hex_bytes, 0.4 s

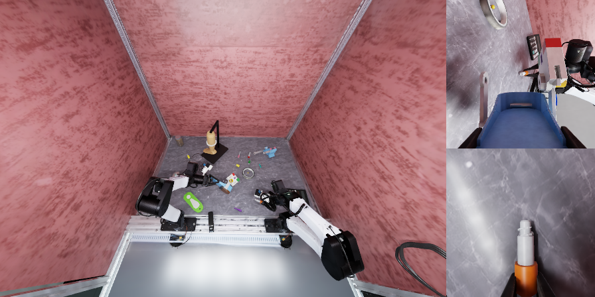R 275 856 256, -36 92 16, 42 0 91, 17. L -36 765 355, 96 28 -2, 27 -93 -27, 68. Camera 873, 1 77 64, 100 -1 0

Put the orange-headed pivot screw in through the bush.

8AE7DE6F185B81E88FFFF800800800800800800B5F
